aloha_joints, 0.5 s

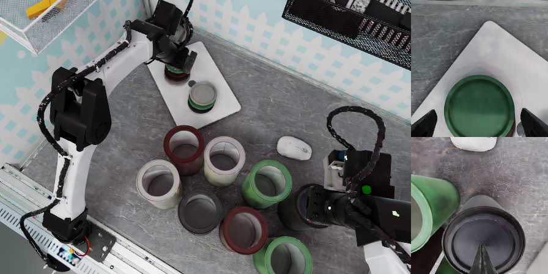R joints 19 96 86 -67 0 0, 333 -187 157, 21 7 -98, 33 -94 0, 0. L joints 4 136 119 -44 0 0, 577 340 60, 46 3 -88, 6 -100 0, 99. Camera 135 5 762, 33 17 -93, 48 -88 2
[0.062, 2.381, 2.081, -0.775, 0.003, -0.003, 0.99, 0.339, 1.670, 1.501, -1.175, -0.002, 0.003, 0.00]

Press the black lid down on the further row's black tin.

[0.063, 2.382, 2.054, -0.728, 0.010, 0.008, 1.00, 0.337, 1.688, 1.447, -1.207, -0.001, 0.000, 0.00]
